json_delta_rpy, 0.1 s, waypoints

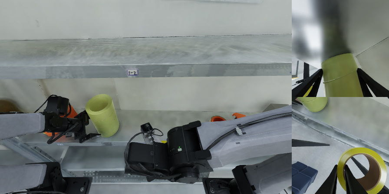R 74 -23 100, 39 18 -90, 42 -91 0, 18. L 244 240 43, 43 -53 -73, 90 28 32, 85. Camera -90 -5 557, 72 2 -69, 1 -100 -1

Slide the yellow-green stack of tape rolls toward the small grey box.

{"right": {"position": {"x": -0.1, "y": -0.2, "z": -0.4}, "rotation": {"roll": -0.1, "pitch": 0.0, "yaw": 0.0}, "grip": 0.00}, "left": {"position": {"x": 16.1, "y": -69.7, "z": 4.7}, "rotation": {"roll": 1.1, "pitch": -3.8, "yaw": -12.0}, "grip": 0.93}}
